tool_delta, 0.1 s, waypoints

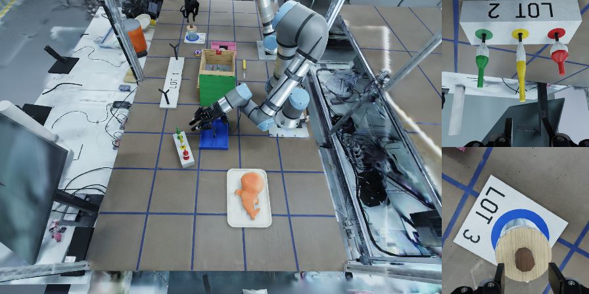R -217 869 1654, -1 100 0, -86 -1 -50, 46. L -116 790 554, -81 49 -31, 36 0 -93, 33. Camera 1014, 3 87 48, 100 -3 0

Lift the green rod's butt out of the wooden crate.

R500501422500500499501 L500500500500500500499
